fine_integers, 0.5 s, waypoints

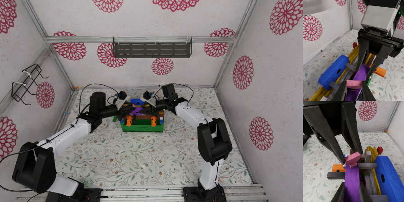R 378 2 214, 5 93 -36, 100 -5 3, 22. L 374 50 245, 45 -83 -33, -88 -47 -4, 25. Camera -117 -51 881, 64 0 -77, -1 -100 -1
37774,159,21443,-15094,-14696,-10597,2188,37445,4974,24478,18501,-11487,13468,2473

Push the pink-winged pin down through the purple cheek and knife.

37769,174,21461,-15088,-14702,-10608,0,37351,5207,23703,18351,-11503,13605,16
